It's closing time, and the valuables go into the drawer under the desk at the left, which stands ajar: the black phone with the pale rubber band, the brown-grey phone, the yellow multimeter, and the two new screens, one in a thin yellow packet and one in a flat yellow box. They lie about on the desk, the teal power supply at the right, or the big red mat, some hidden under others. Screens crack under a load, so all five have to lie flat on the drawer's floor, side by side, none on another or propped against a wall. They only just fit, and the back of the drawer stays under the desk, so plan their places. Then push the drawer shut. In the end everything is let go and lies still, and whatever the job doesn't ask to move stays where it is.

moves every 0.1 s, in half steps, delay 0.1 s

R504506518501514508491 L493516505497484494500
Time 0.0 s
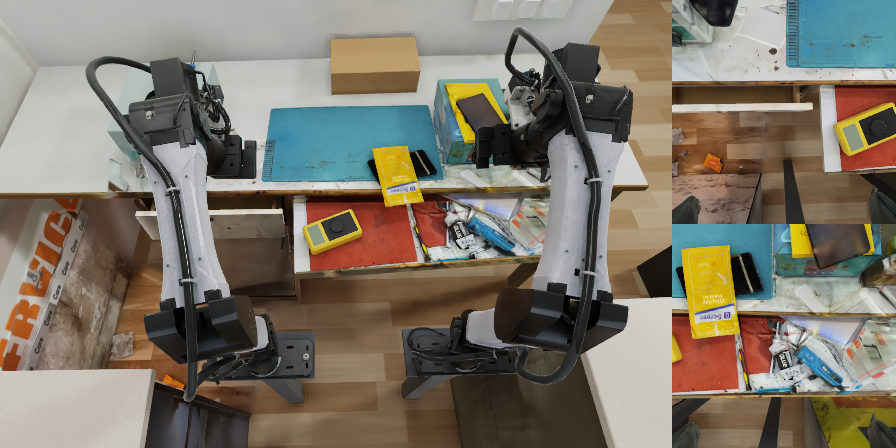C561 R569645363497589545600503501092 L444647358502591541600499499092

R508514535502528516491 L487532508495468489500
R512520551503540522487 L479542513494456485491
R512524553501546526491 L476542515496448484491
R512522553502548530487 L473544513494444483491
R512520553504550530491 L471544514494442483495
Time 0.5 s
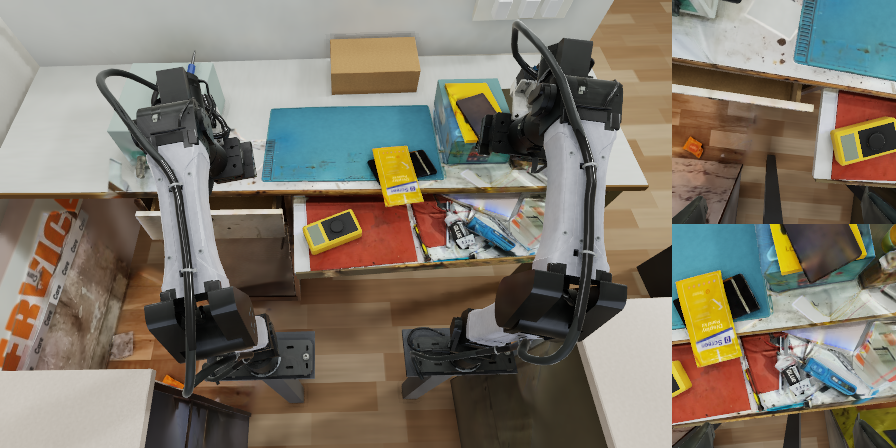C561 R571649372497589546597513481070 L443655359502593536597490521081

R512522553504552530487 L469544514494442483493
R514522553504552532490 L471544514494442483495
R514522551502552532487 L471544514494442483493
R514522553502552532491 L471544514494442485494
R516520552504552532487 L471546514494442485492
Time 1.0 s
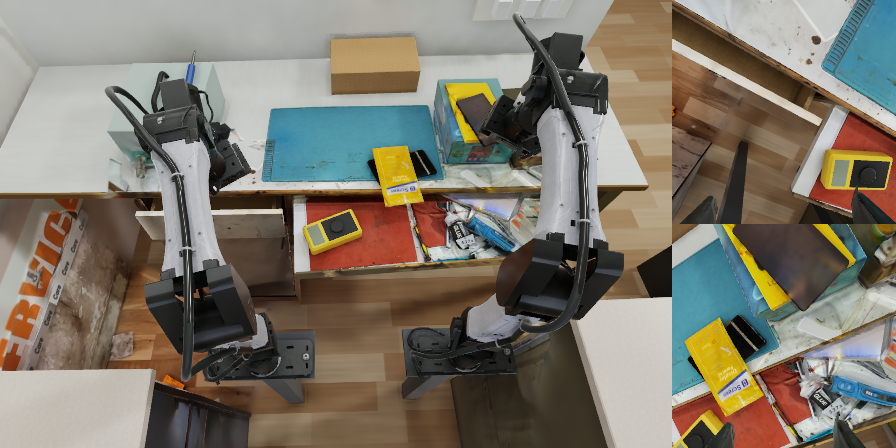C561 R573654383498587548584528453049 L439665361501595531583482553070

R517516554506552532490 L471546514494442485495
R519514554506552530487 L471546514494442485493
R519514556506554530491 L471546514494440485495
R521510558506554530487 L471546512494440485493
R519502560510554529491 L471546512494440483495
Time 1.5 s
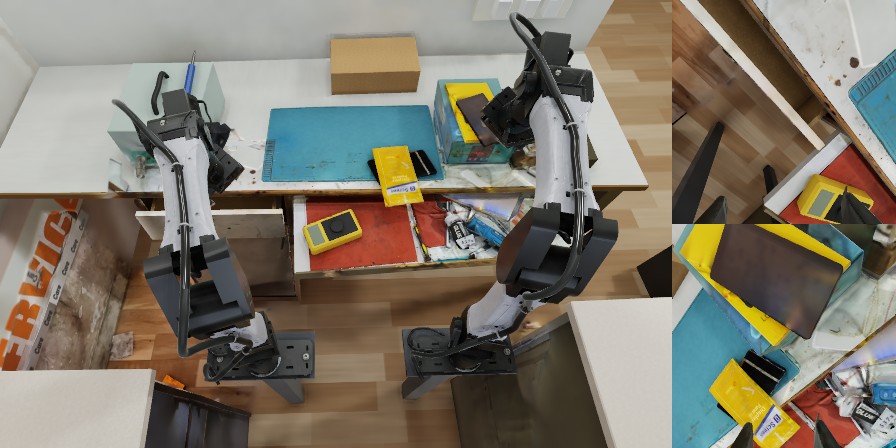C561 R576661393498587549560540431026 L436675363501597526558478579059

R522498562511554527487 L471546512494442483493
R522498562509554527490 L471546514494442483495
R524500562509554527489 L476546515494444483493
R524502562509554525494 L478546515494444483495
R523506560511550523492 L480552519496450484500
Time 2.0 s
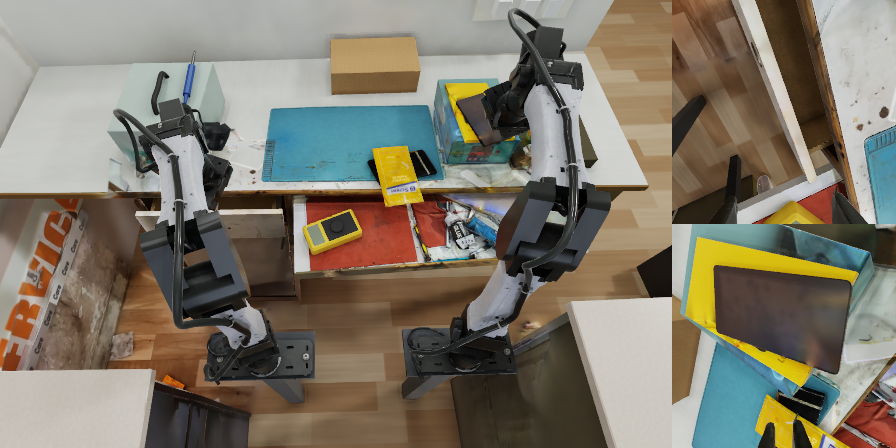C561 R579665404499586551528550418005 L432684365503598521525479595048

R521508556513544521495 L482554520499460488500
R518508546512538517500 L486550518499468490500
R515508538510530513500 L490542513497476492500
R514512531509524509500 L490534513499480494500
R513516525507520507500 L492528513500484496500
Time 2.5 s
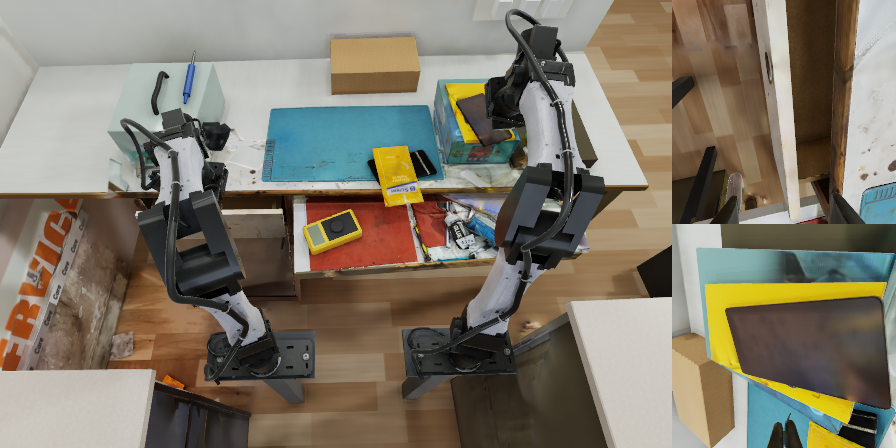C561 R581667413501582558505557418000 L430694368503598519506481598048

R512520517503516506500 L491524509500488496500
R510522515503514506500 L493520509500490496500
R510522515502512504500 L493520509500490498500
R510522515502512504500 L493520509502490498500
R510522515502512504500 L493522509500490498500
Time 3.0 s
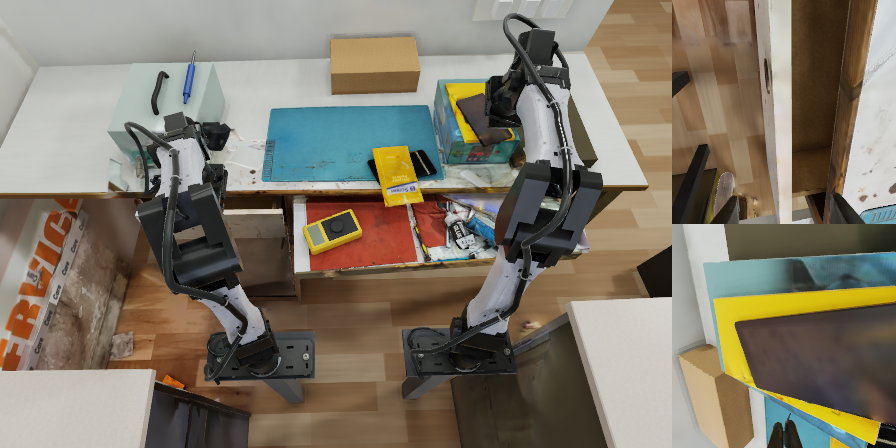C561 R582669416502580560497560420000 L429697370503598519501481598048

R507518511500510502500 L495516507500492496500
R507516505498506502500 L495510505
R506510503 L497504504
R506508503 L495502505
R504508503 L495502505
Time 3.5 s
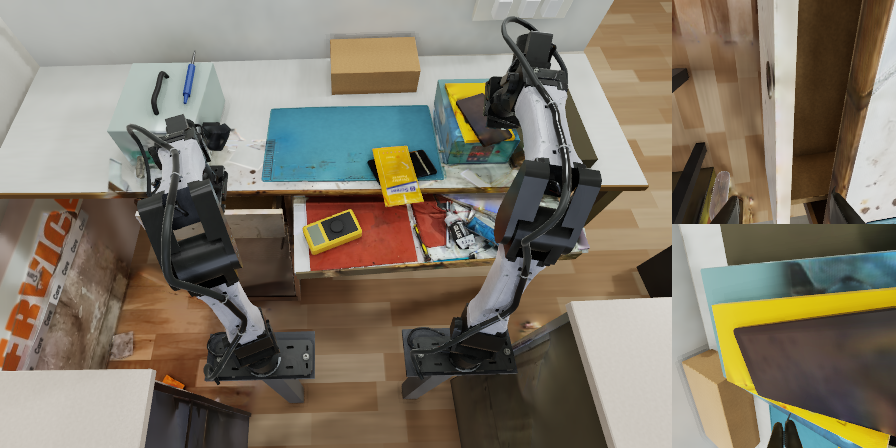C561 R582671417503580561494561421000 L429699370503598518498482598048

R504508503 L495502505
R504508503 L497502504
R504504503 L498502504
R504502502
hold
hold
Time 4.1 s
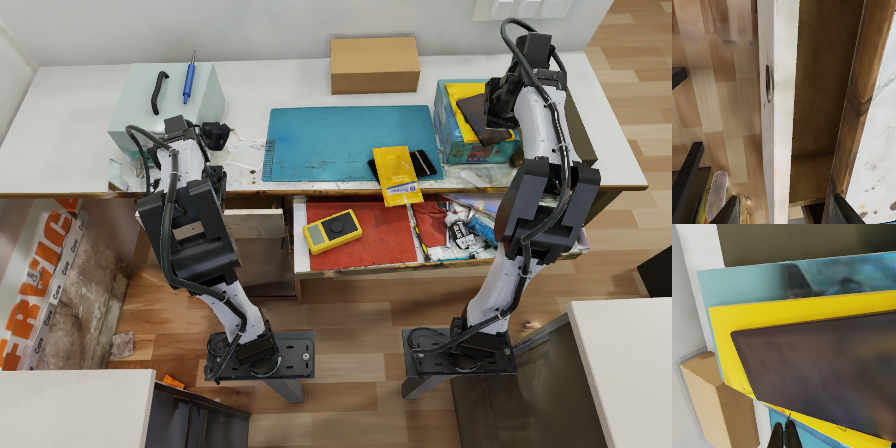C561 R583672417503580560493560420000 L428700371504598519497482598048

hold
R506524501492502501500 L498524502506502503500
R512548503484502502500 L498548504511502505500
R510556503486500502500 L505566491506502503500
R510540503492500501500 L506564487502502502500
R508520501 L505552489498502500500
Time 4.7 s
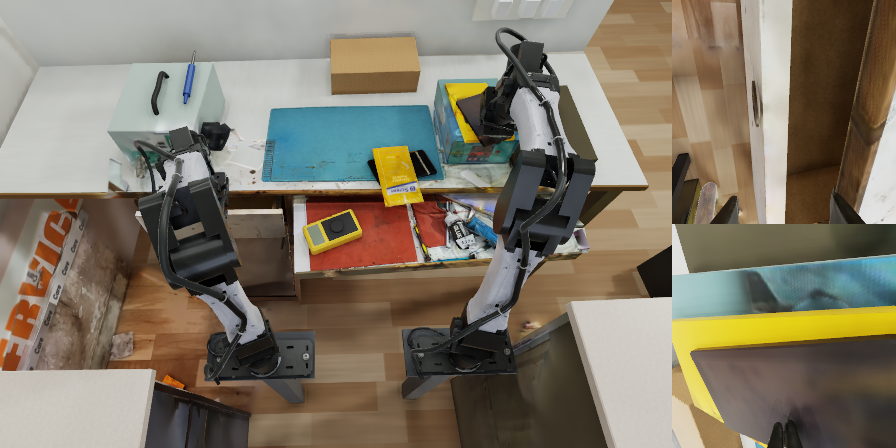C561 R583681418502584554492554416000 L427709373501596526498474596048

R508524499 L505544489492502497500
R505522495 L505540491487502495500
R505522487 L505538493487502495500
R504520485494500501500 L502524498492502499500
R504520485494500501500 L500506502
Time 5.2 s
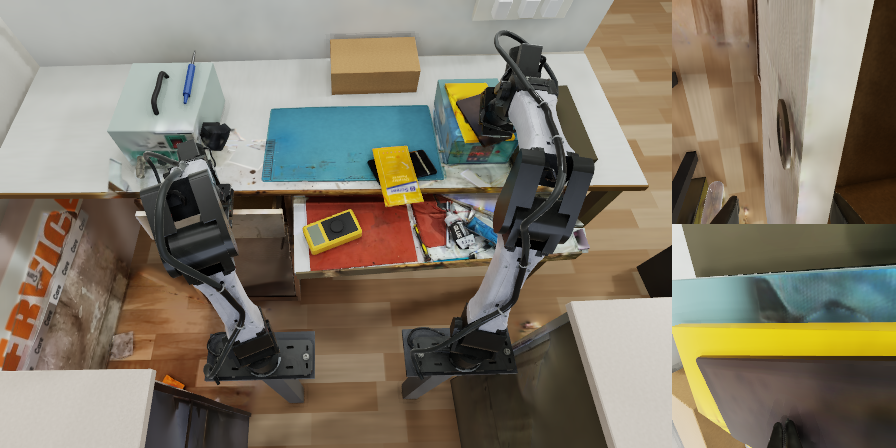C561 R584681420503582557492557418000 L428718370504598519497481598048

R504520483492500501500 L499494506
R504520483492500501500 L501492506
R503518477492500501500 L501494494
R502518469492500501500 L500494482
R504516467494500501500 L500494454500502500500
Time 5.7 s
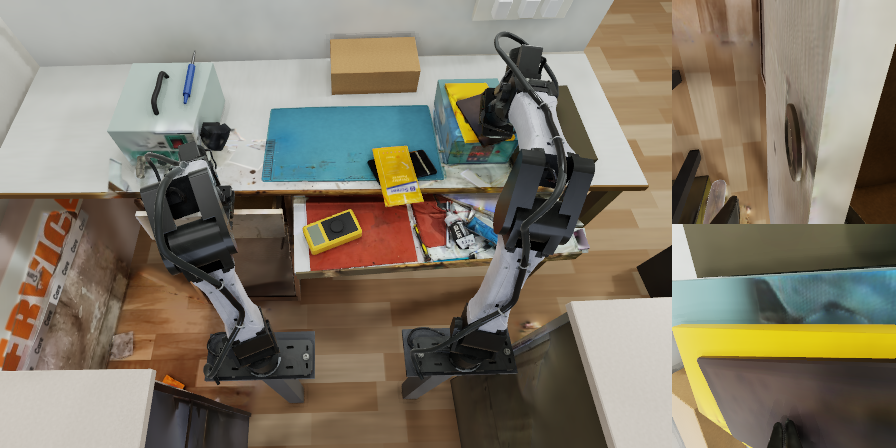C561 R584681419503582558492558419000 L428719370504598518497482598048

R504516465492500501500 L499490430498502500500
R502516466492500501500 L499486409494502503500
R500516466492498499500 L498486400490502503500
R499516474494498499500 L496488400489502505500
R500516482494498499500 L496490398489502505500
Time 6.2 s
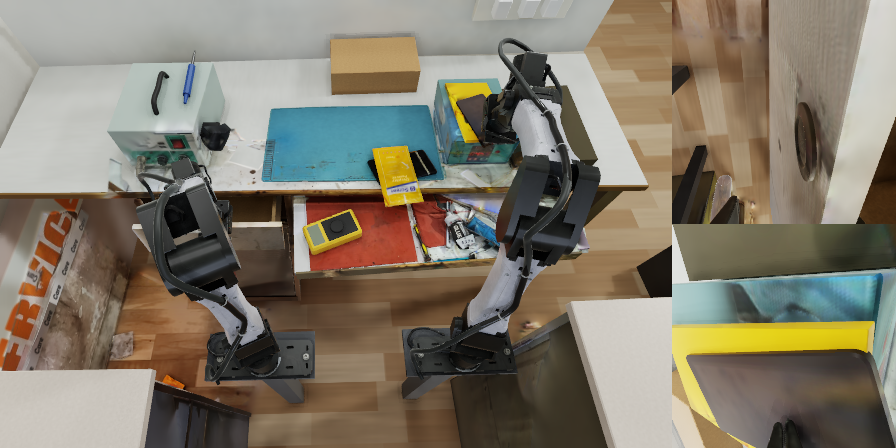C561 R584682414503582557491557419000 L429718357506598518496482598048

R498514486494498499500 L495492396487504506500
R499514488492498501500 L493494394487504506500
R499514488492498501500 L493494396487504508500
R499514490494498501500 L491496396487504508500
R499514490494498501500 L491496394485504508500
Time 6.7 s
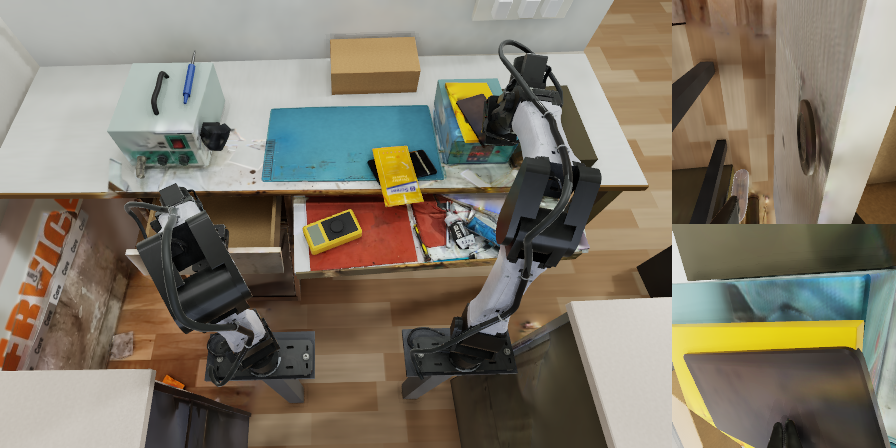C561 R584682414503582557492557419000 L429717340507599514495486599048

R499514490494500501500 L491498394485504508500
R499496488498500500500 L491498408487504510500
R500480486502500498500 L491498423489506511500
R500466486506500497500 L490498435489506511500
R501450488510500497500 L492500436489506509500
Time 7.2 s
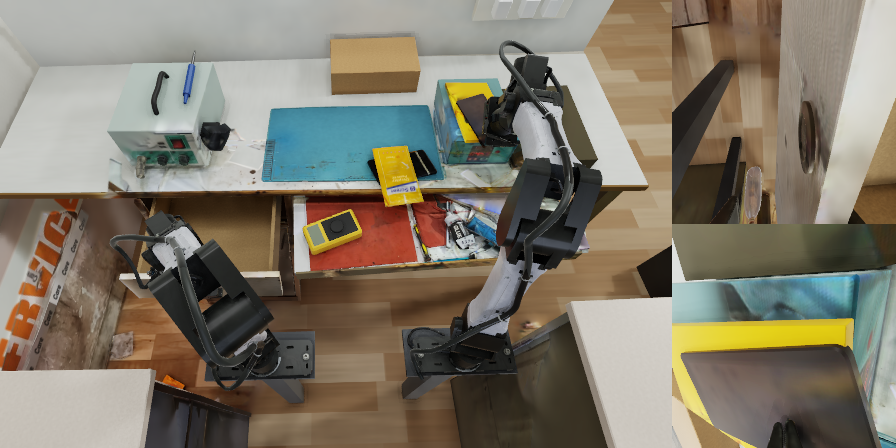C561 R584681412503582557492557418000 L429716326507599512495488599048

R506442483522496497514 L494500448489504509500
R509434477534492498507 L493500461489504509500
R516436464544486501508 L492500471489504507500
R513440460551480502500 L495500472489504507500
R509438459553474504512 L495500474491502507500
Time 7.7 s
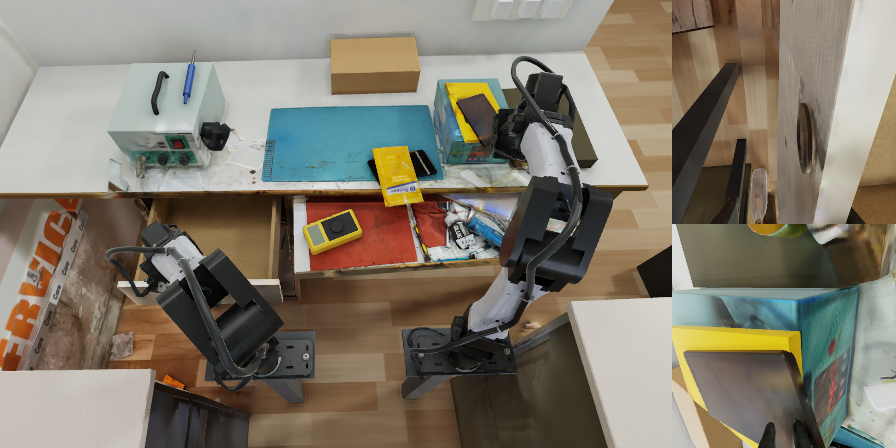C561 R589680403503574567493567426011 L429716323507599512497488599048

R503438457555470503508 L495500474491500507500
R499432462559468503511 L494482487491500507500
R495426460559466503508 L494462503493500505500
R491426461559464503511 L483444526497500504500
R491426459561462501508 L469434540499498506500
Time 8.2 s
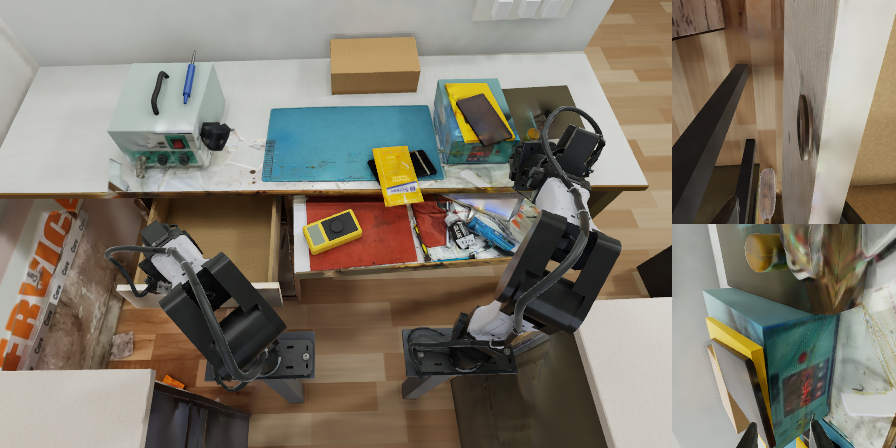C561 R596680392494552585495585447030 L430713321507600506498494600048

R489426457561462501511 L450436554501498510495
R488428453559462501508 L441442566503498508495
R479430472544466499500 L442446570503500506495
R471436489530472498500 L442446572505500505500
R470438504522478495500 L442446572505500505500
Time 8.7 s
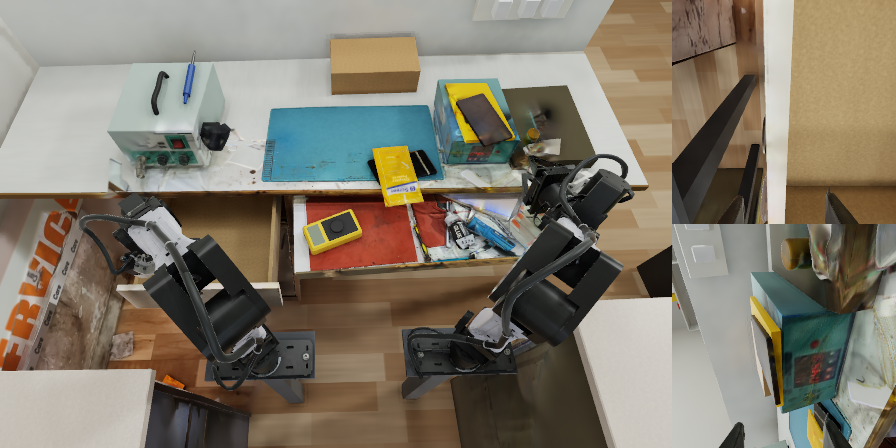C561 R598677383482529594496595470041 L419702328502600501497499600041

R483442506517484494500 L444446571506500503500
R489444505517488494500 L444448571506500503495
R491444507517490492500 L444448571506500503495
R495448507515492492500 L448452569504502503500
R499458506509496495500 L453458564506502503500
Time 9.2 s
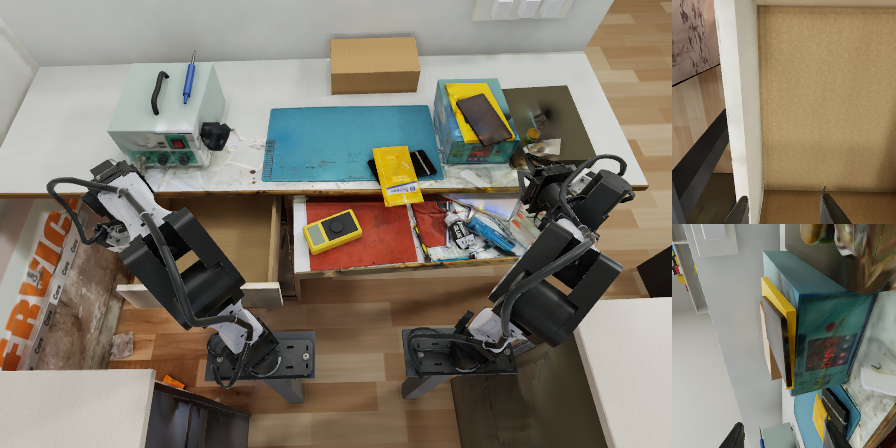C561 R595674383477524594498597474041 L407692337500600498497502600037

R503468508507498495500 L461466557506502503500
R503480506 L475476545506502501500
R502494504 L481480543506502501495
R502498502 L483482540506502499495
L481482543508502501500
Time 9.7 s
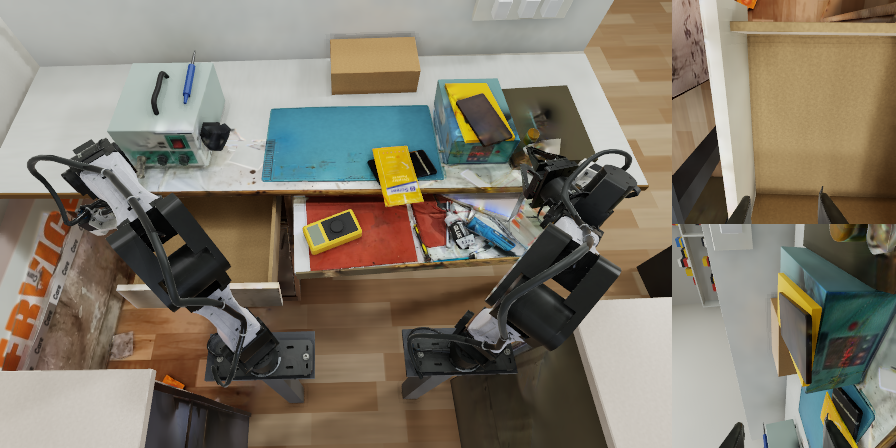C561 R596670384476522595500597478041 L401687342498600497497503600033

L483484540508502501500
L487484540508502499500
L486484538508502499500
L486486538508502499500
L486486538508502499500
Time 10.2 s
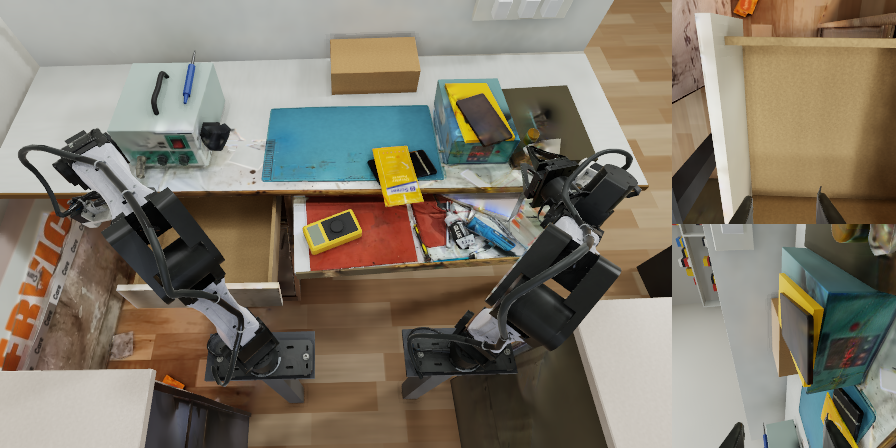C561 R596670384476522595500597478041 L399685344497600497497503600033

L490490533508502499500
L494494531508502499500
L497496529506502499500
L497496529508502499500
L497496529508502499500
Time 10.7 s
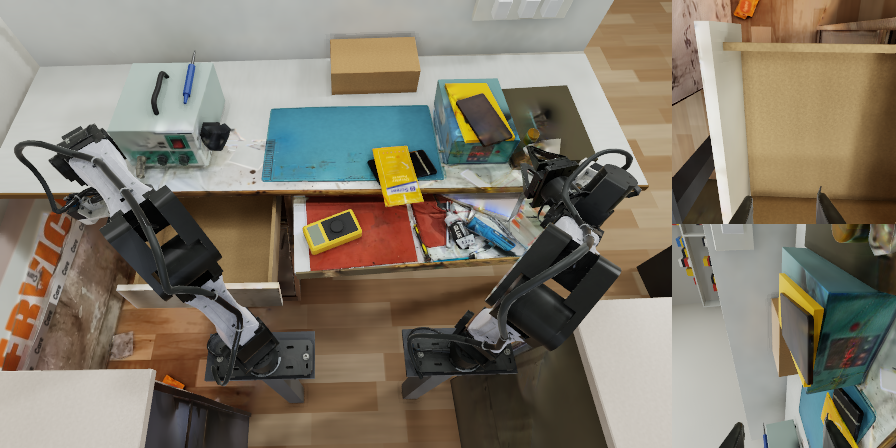C561 R596670384476522595500597478041 L398685345496600497497503600033

L499496528508502497500
L501498524506502497500
L502500518506500497500
L506500513
L507498509
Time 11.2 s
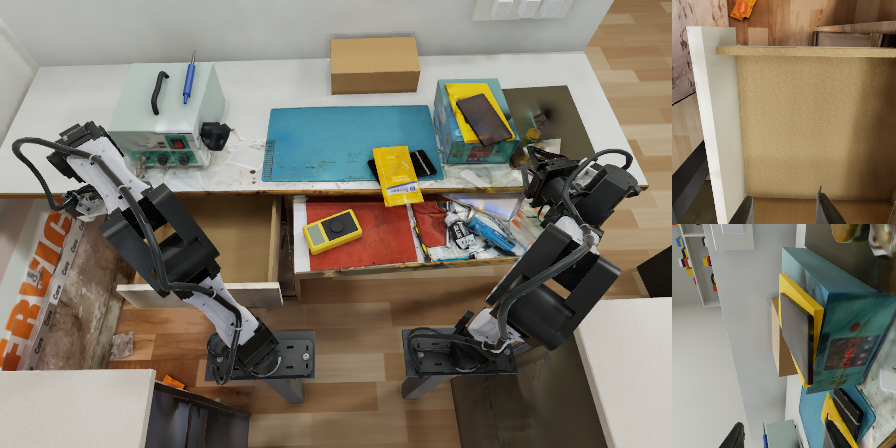C561 R596670384476522595500597478041 L397684347497600498497502600033

L505498505
hold
hold
hold
R499514508506488503500
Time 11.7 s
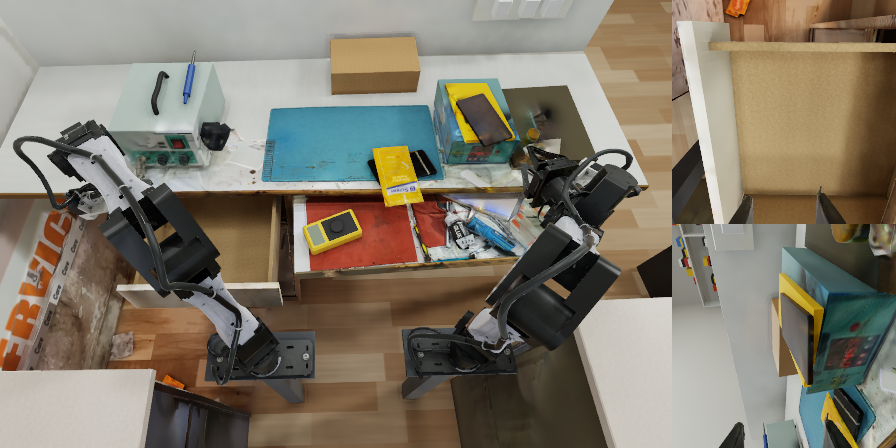C561 R596670384476522595500597478041 L398684348498600499497501600033

R496528517511474507500
R490552519510462515500
R484562516508454519500
R479554513510450519500
R477550509513448521500
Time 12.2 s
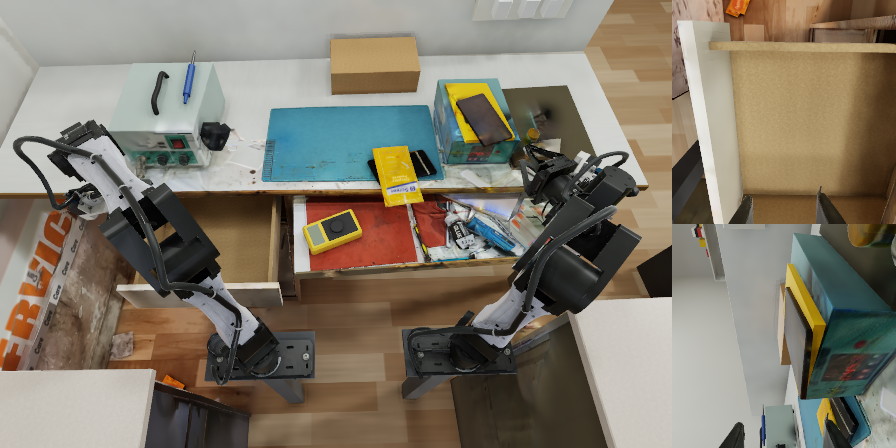C561 R597675390459510591504599491041 L398684348498600499497501600033

R471544510511450521500
R467548510501454524500
R456538519491466525500
R449528530485478524500
R440516539484484518500
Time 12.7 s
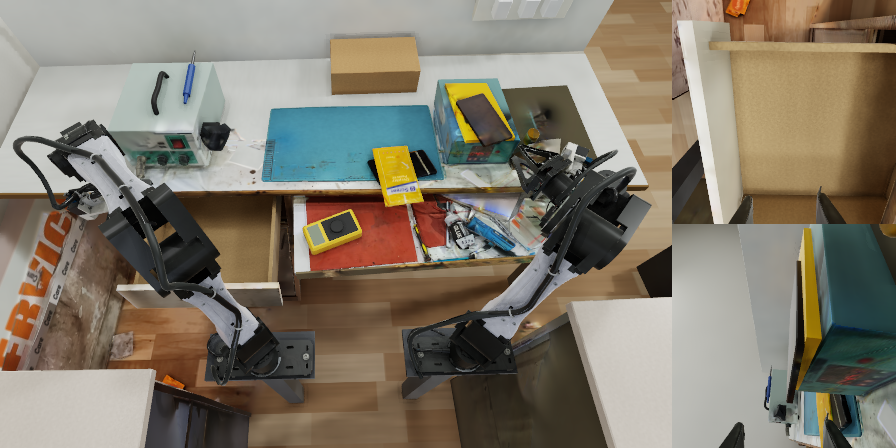C561 R594679395441498581500600502041 L398684348498600499497501600033

R447512543489492511500
R460514539491498509500
R472514534493502507500
R478516531491502507500
R480520531491502507500
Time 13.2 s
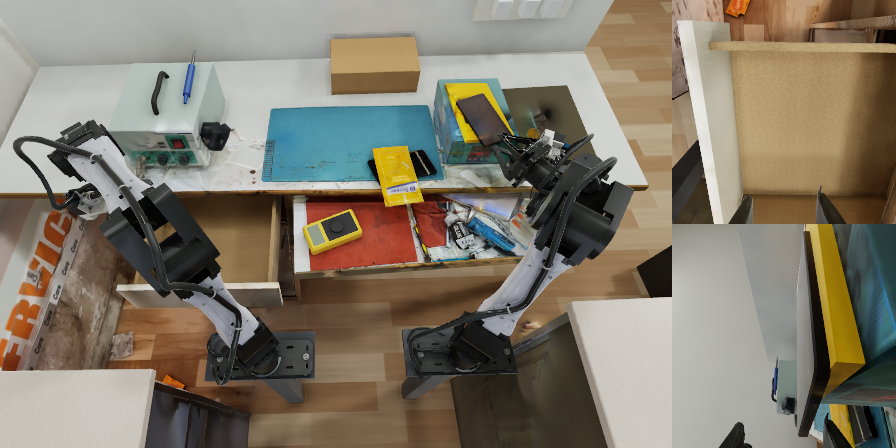C561 R586678402437498578498600501041 L398684348498600499497501600033

R483520522493502507500
R490522513493502507500
R495526507491500507500
R495526505491500507500
R495524505493500507500
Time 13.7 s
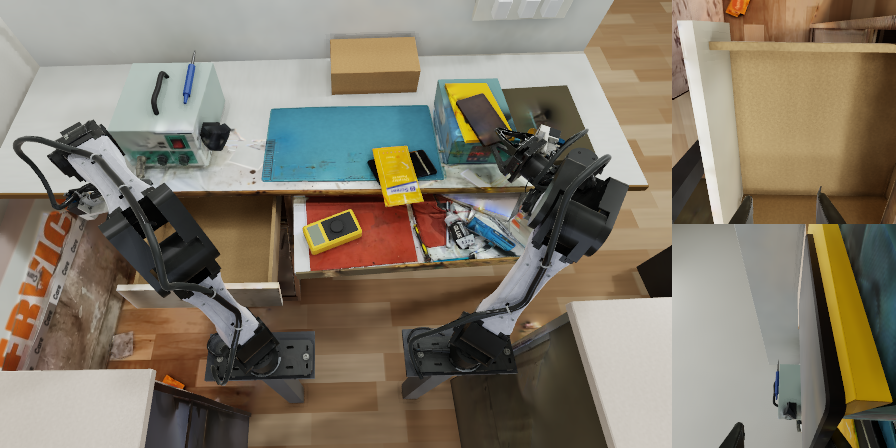C561 R584677405438498578498600501041 L398684348498600499497501600033

R492526503491500507500
R492520503493500505500
R494514501494500503500
R496512500496500502460
R498510498498500500460
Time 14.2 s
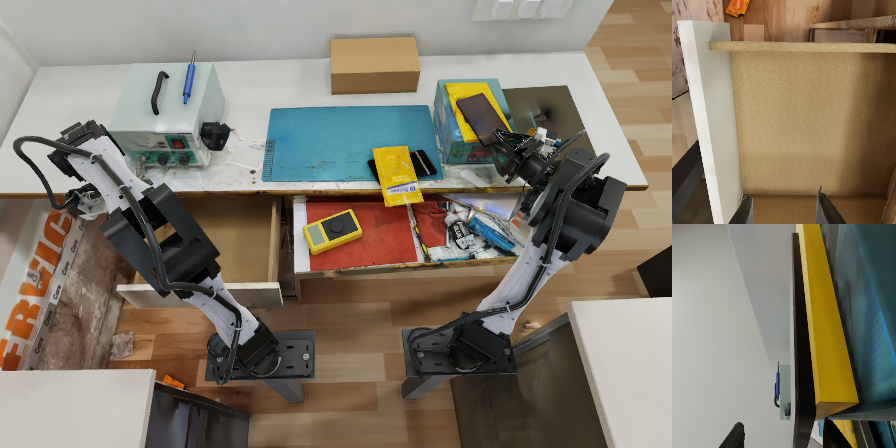C561 R584680405438499578495600497016 L398684348498600499497501600033

R498504498500500500484
R498498496502500498494
R498496496502498498494
R498496496502498498494
R498496496
R498496496
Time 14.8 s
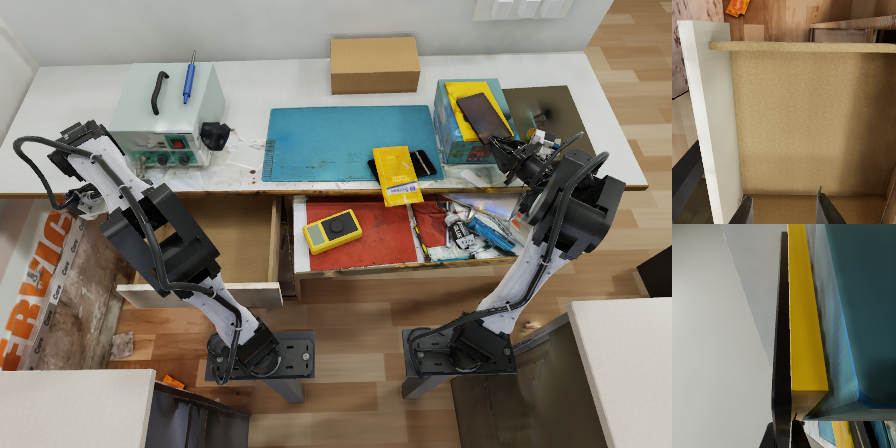C561 R584681405438500578495600496007 L398684348498600499497501600033

R499480492506500497494
R499462488507500495494
R500440480504500498494
R501416472500498500494
R501424478
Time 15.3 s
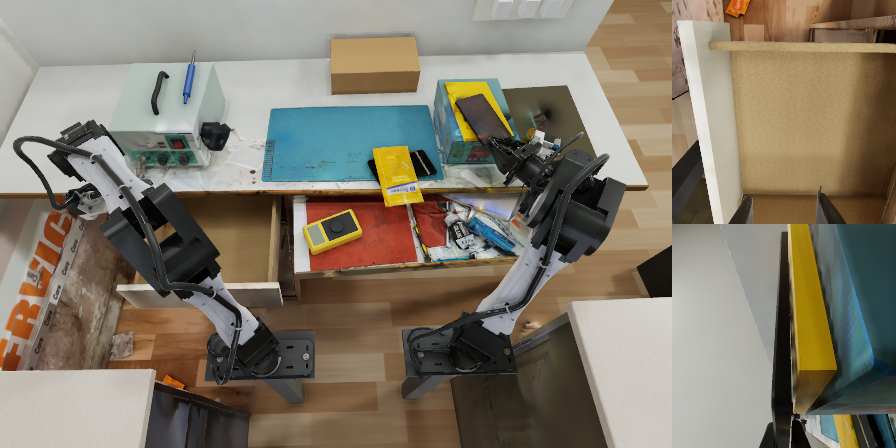C561 R583678404438501578493599493007 L398684348498600499497501600033

R502442484509498495494
R507470489506500497494
R509482491
R509480491
R509480491
R507480493
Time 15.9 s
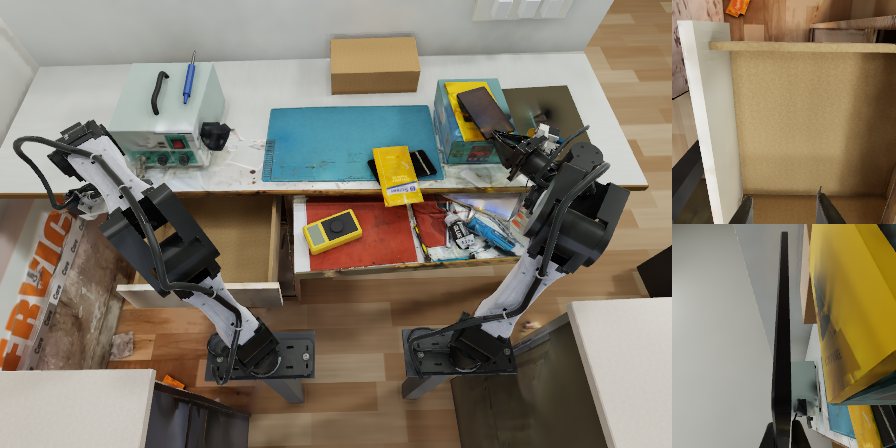C561 R583673402438500578494600495007 L398684348498600499497501600033

R503482494
R500488496
R500494498
hold
hold
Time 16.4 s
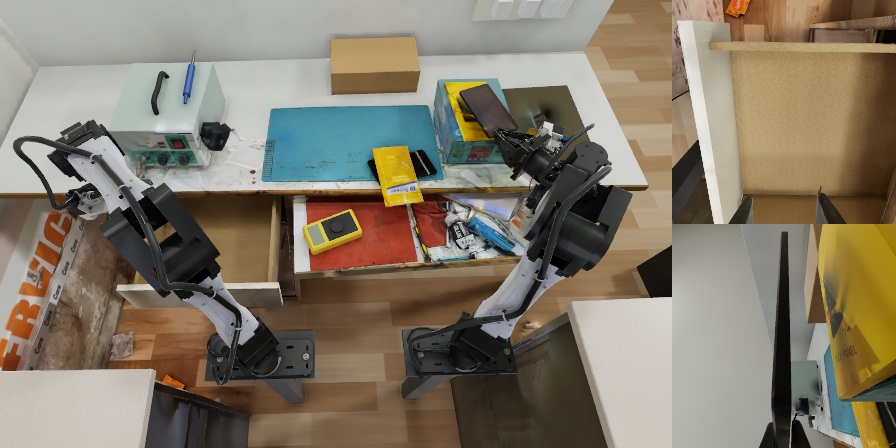C561 R583671402437499578494600496007 L398684348498600499497501600033

hold
R474500489500496498494
R447502478500490496494
R426500471499486494494
R414500470499484494494
R406502471501482494494
R408504471499482494494
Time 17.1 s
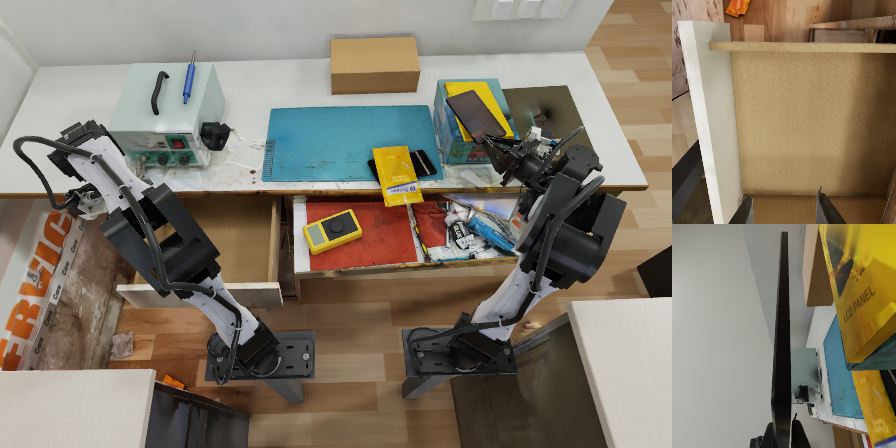C561 R571670395433501574496600495007 L398684348498600499497501600033

R412508470497482494494
R414508470499484492494
R414506472501486492494
R414508474501486492494
R416512476499488492494
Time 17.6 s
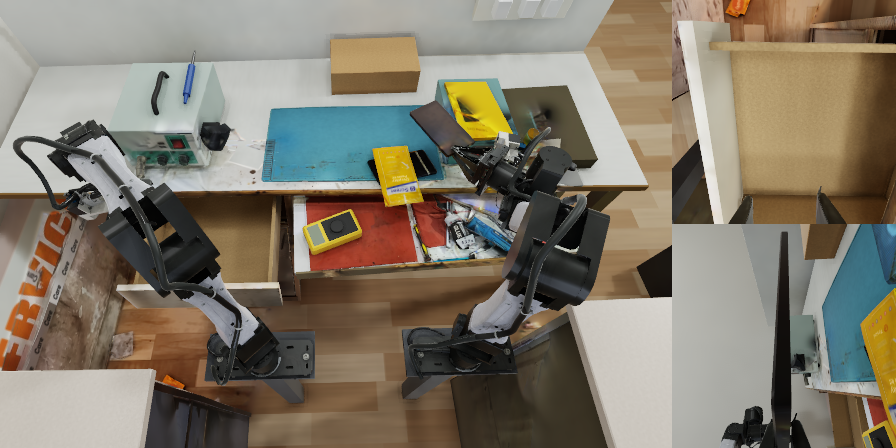C561 R553669388424504564499600492007 L398684348498600499497501600033

R418514476499488494494
R418516476499488492494
R418516476497488492494
R418516476499486492494
R421518477499486490494
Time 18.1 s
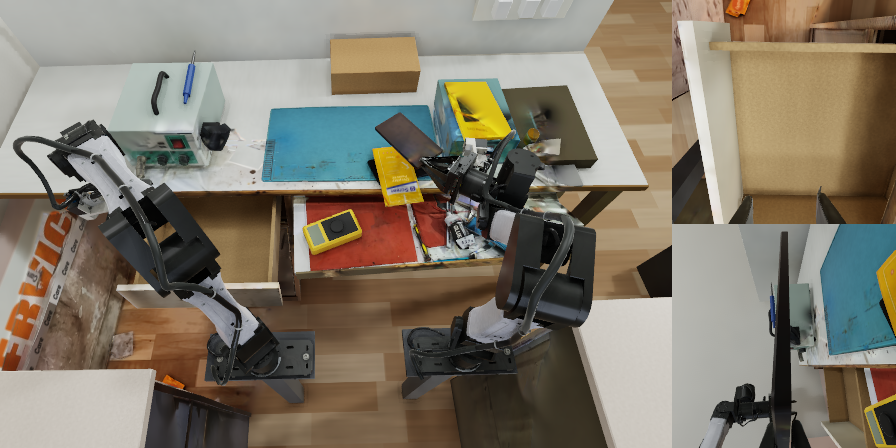C561 R536670381417507556503600491007 L398684348498600499497501600033

R419522478497486490494
R419522478499488490494
R419522478501488490494
R419524478497488490494
R421526477497488490494
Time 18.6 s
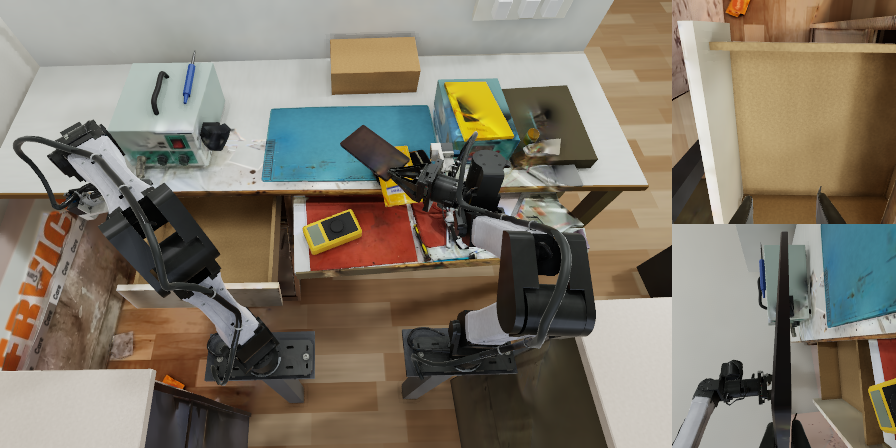C561 R519672375411512545508599490007 L398684348498600499497501600033

R421524477497488490494
R420524475497488490494
R418524476497486490494
R419522478499486490494
R419524480499488490494
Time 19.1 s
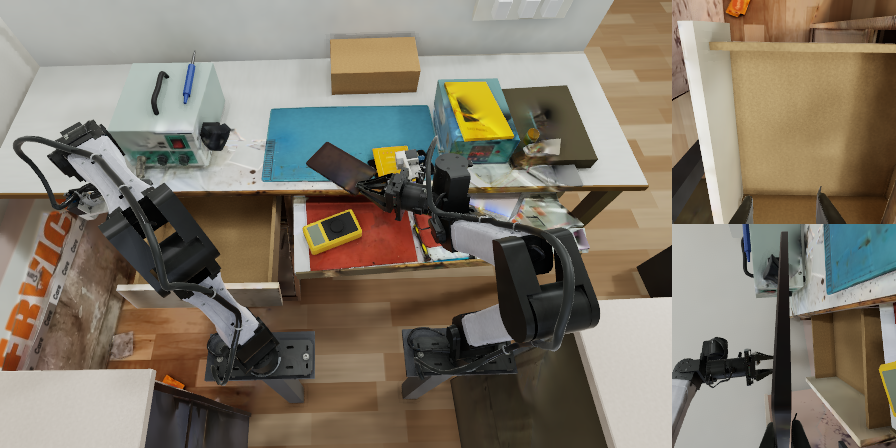C561 R503675367407516533514599490007 L398684348498600499497501600033

R417524484497488490494
R416526488497488490494
R414524490497488490494
R412522491499488490494
R412522491499488490494
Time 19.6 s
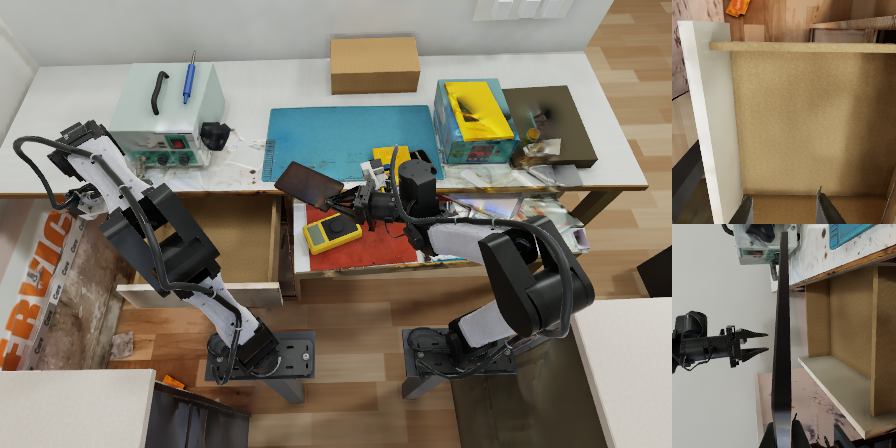C561 R486678360405521521519598491007 L398684348498600499497501600033

R412526491499488490494
R412528491497486490494
R412530489497484490494
R412532487497482490494
R409532483499482490494
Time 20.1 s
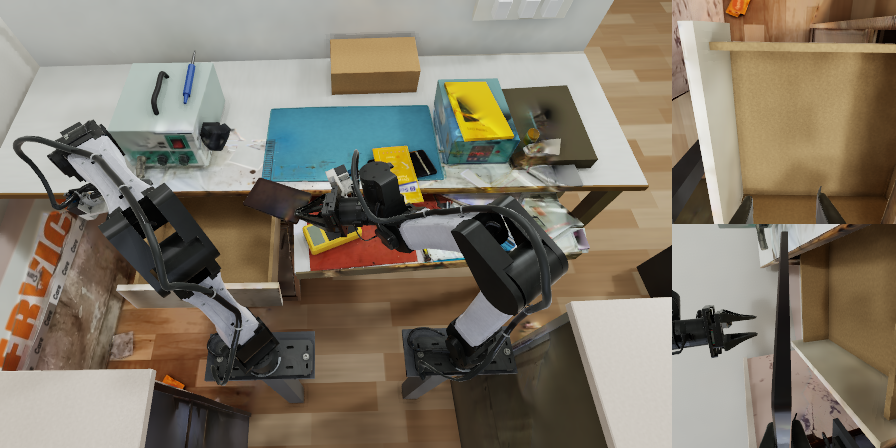C561 R470682356404526509525596490007 L398684348498600499497501600033

R409534481499480490494
R409536481499480490494
R409538481499480490494
R409540479499480490494
R409542477501480490494
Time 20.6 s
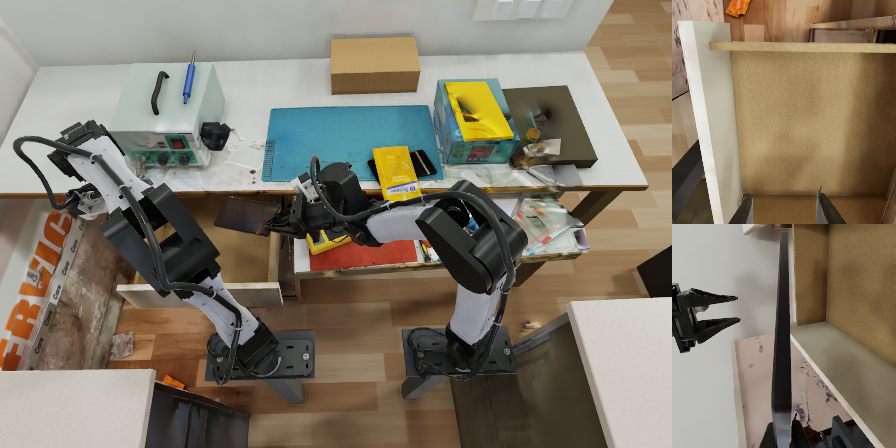C561 R454687351405531495531595491007 L398684348498600499497501600033

R410542475501478490494
R410544475501478490494
R410544473501478492494
R408544471499476494494
R409544467499474492494
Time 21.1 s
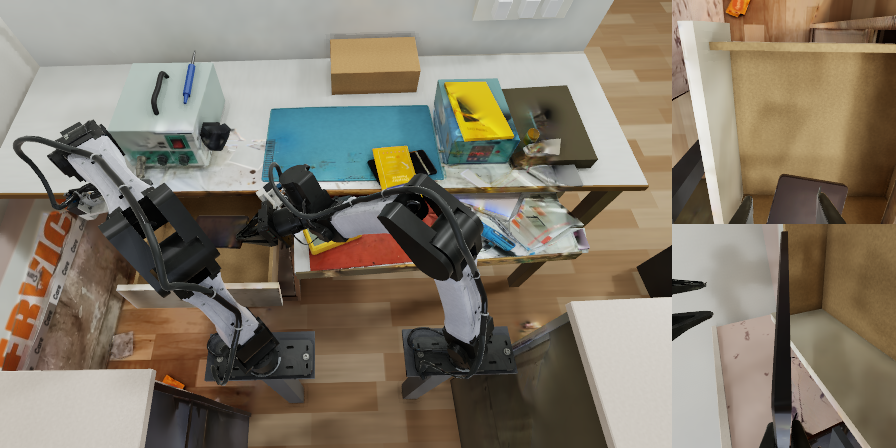C561 R438693347408536483537592493007 L398684348498600499497501600033

R436536472499480494494
R442532471500480496494
R442530471500480498494
R440534471500480498494
R456534469498482496494
